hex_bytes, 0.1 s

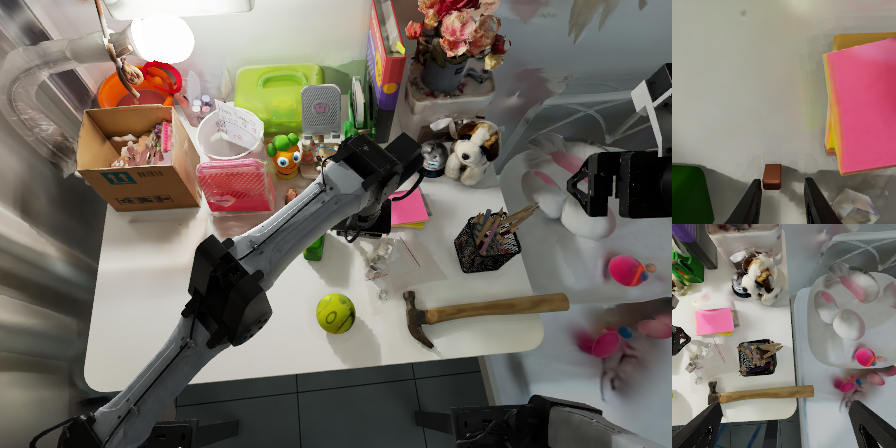R 339 412 240, -2 87 49, 100 0 4, 95. L 51 699 299, -2 100 5, 100 2 -7, 32. Camera 721, 1 91 41, 100 -2 0

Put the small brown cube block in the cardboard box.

8008008008008008000007FF80080D800800800A6F
